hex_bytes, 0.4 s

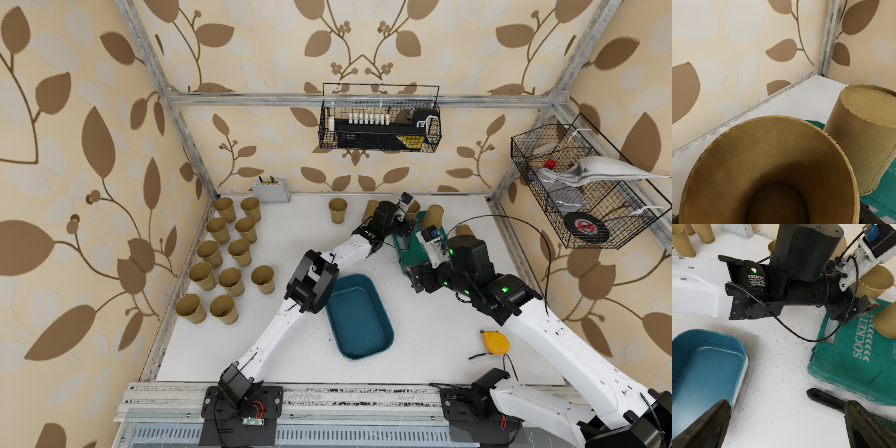R 214 657 399, -36 64 68, 88 0 48, 82. L 250 787 680, 69 28 67, 70 0 -72, 76. Camera 883, 0 78 63, 100 0 0

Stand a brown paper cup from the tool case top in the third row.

8008008008008008001D880E7F680A8027FC80167B
